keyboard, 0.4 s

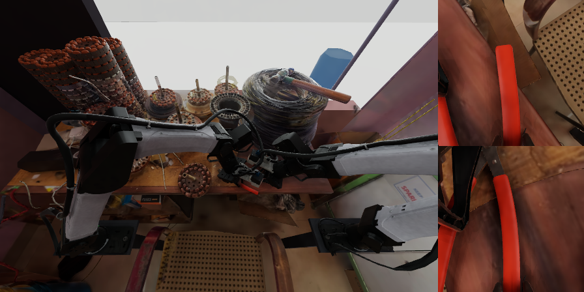R 154 535 238, -55 83 13, 36 10 93, 13. L 82 534 215, 40 87 -29, -58 -1 -82, 13. Camera 554, 0 81 59, 100 0 0

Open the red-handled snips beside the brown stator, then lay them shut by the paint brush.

R> a3 r5 w7 k1 q14 l2 x13 L> a5 r2 s25 k1 e2 l2 x13
